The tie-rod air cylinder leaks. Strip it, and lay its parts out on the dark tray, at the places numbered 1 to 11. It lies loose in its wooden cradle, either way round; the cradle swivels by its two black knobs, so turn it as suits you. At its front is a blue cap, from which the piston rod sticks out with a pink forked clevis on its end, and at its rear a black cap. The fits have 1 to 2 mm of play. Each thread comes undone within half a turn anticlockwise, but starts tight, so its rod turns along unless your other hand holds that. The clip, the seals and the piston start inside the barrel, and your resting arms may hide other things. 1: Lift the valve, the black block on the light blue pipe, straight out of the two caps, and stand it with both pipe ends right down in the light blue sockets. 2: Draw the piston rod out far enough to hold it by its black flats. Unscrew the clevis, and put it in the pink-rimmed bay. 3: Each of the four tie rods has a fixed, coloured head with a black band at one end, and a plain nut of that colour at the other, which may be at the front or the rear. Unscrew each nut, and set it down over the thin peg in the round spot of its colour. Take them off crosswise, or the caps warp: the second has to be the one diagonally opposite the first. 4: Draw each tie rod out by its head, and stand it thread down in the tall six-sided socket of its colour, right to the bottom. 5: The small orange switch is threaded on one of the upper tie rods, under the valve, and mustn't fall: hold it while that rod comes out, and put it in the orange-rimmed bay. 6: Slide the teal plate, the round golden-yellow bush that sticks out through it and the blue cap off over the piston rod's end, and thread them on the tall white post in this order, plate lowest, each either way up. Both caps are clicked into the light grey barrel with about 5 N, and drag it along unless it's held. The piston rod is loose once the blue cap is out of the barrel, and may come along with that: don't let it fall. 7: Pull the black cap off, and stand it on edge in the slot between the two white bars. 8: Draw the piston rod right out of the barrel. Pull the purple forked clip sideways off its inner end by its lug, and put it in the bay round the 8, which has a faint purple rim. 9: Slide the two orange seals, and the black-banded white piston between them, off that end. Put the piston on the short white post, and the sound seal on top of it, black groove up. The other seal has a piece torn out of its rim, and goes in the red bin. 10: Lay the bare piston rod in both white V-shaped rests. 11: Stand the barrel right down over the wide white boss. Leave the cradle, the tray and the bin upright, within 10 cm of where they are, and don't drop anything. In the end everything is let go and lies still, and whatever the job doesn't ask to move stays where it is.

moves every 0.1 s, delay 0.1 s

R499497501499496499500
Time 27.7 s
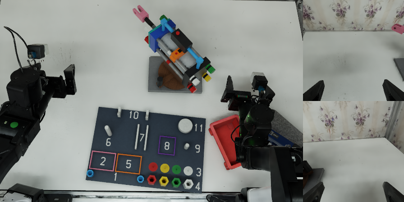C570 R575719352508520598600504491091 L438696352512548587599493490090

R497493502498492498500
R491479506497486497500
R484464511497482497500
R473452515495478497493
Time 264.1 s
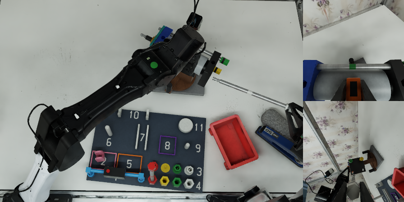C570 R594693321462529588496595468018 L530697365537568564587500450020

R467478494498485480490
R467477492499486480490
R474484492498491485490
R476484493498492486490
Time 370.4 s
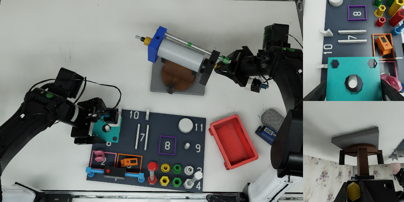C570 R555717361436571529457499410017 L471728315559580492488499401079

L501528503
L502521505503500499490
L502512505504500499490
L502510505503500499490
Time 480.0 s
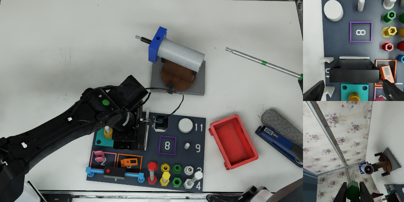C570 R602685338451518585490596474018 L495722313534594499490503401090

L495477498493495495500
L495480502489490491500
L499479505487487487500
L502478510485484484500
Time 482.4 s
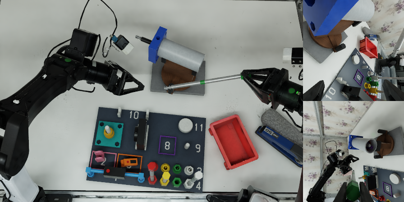C570 R559676336429538559541591491018 L494710346589545495534426441090

R475492501504490486490 L500496525488488487500
R474495501504489485490 L500495528488487486500
R469493499506485483490 L500494531486485484500
R469491497507483482490 L499493534485483483500
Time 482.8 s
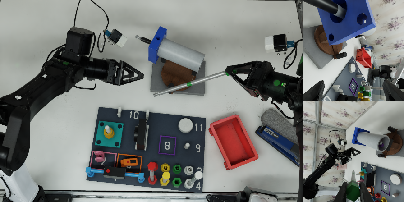C570 R548671336426544551552585503018 L494710352594535501532416456090

R475492495508484481490 L500491535485482482500
R477494493508484481490 L500488534486482482500
R480496488508483481490 L502487533487482482500
R483497486508482482490 L503487532487481482500
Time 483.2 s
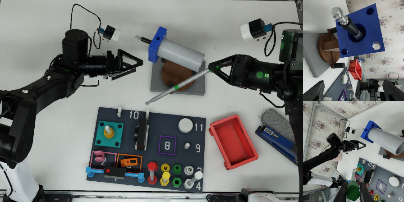C570 R537664335424551541562575523018 L495710360597522512524406478090

R487499483508482482490 L505488530487480483500
R489500480508481482490 L507489528487479483500
R491502475509481483490 L508489523489481484500
R493502473509480483490 L509490519490483485500
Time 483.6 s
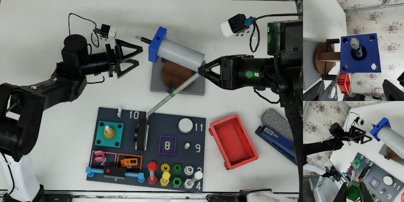C570 R531660330425558532566562542018 L496709366596512526513401497090

R496505470510480483490 L505492515494487489500
R497505469510479484490 L500494513498490493500
R499508466510479484490 L498495510500493496500
R500508463511479485490 L497498508501495498500
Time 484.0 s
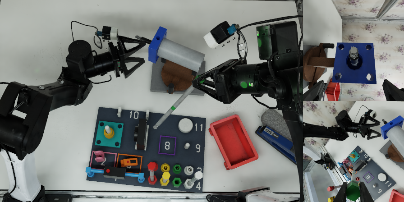C570 R527658322427565524563547562018 L499707369594506534504400506090

R502509459512478485490 L498500506501496498500
R503508455513478486490 L498500505502496499500
R503512453514478487490 L499501504502497499500
R503518452513479487490 L499502503
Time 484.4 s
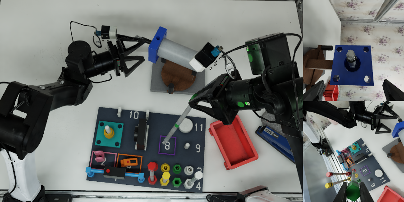C570 R525658310431570517551532580018 L499706370593504536503400506090

R504519467508486489490
R504520474507488490490
R503521478507490490490
R501524475507489491490
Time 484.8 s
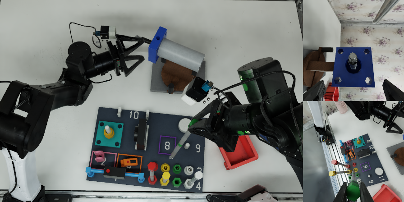C570 R524661297434574512538520590018 L498707371593504538502400505090

R501521476508490492490
R501520479509491493490
R499522480509491493490
R498523483508493494490
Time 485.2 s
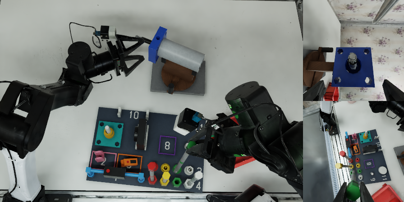C570 R523667286437577508526512596018 L498707371593504538502400505090

R498521488507495495490
R498518493506498496490
R498513499504500496490
R498512501504501497490
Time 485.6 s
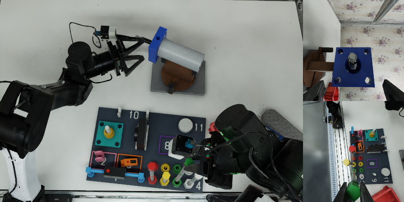C570 R522672279439579506516506598018 L498707371593504538502400505090

R499512502504502497490
R499513500504501497490
R500512499503501497490
R499511501503501497490
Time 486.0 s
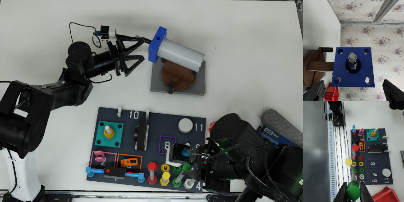C570 R521674277439579506514503599018 L498707371593504538502400505090

R499512501503501497490
R499511501503501497490
R499509503503502498490
R500506505502503498490
